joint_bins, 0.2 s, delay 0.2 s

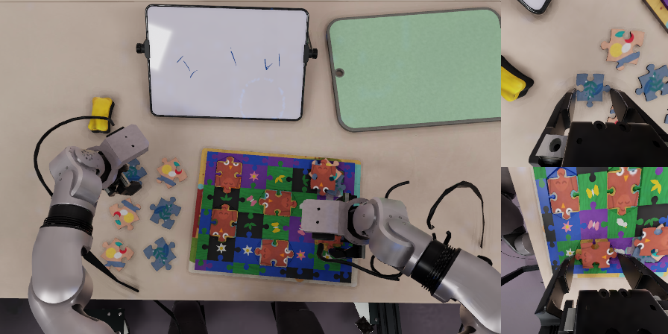R joints -74 -72 74 -20 37 48 47, 243 -139 31, 1 29 -96, 99 -11 -2, 67. L joints -77 55 -78 47 -36 29 -61, 353 225 13, 15 -24 -96, -81 -59 2, 53. Camera 151 -1 859, 24 0 -97, -2 -100 -1

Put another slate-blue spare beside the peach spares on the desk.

128 128 128 127 128 128 128 180 128 127 128 131 129 126 126 138
